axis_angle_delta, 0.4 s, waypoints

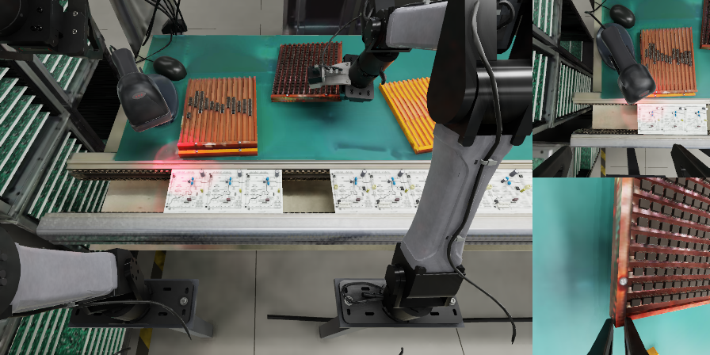R 475 -193 51, 36 14 -92, 93 -2 36, 12. L 269 276 320, 49 1 -87, 1 -100 0, 92. Camera -81 1 569, 52 0 -85, 0 -100 0

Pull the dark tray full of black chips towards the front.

right position: 0.0 -0.1 -1.1; rotation: 0.27 0.34 -0.90 2.8; gripper: 0.0
left position: 0.0 0.0 0.0
